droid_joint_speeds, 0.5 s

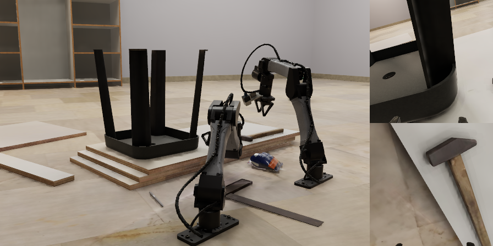R joints -24 114 125 -88 1 -87, 376 -476 221, 19 -9 -98, 87 -44 21, 51. L joints -59 134 79 58 -49 17, 406 -119 144, 99 -17 3, -15 -95 -26, 47. Camera -674 1051 503, 71 -68 -18, -69 -72 0

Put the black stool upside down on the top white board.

[0.00, 0.00, 0.00, 0.00, 0.00, 0.00, 0.45, -0.09, -0.41, -0.35, -0.01, -0.09, 0.04, 0.49]
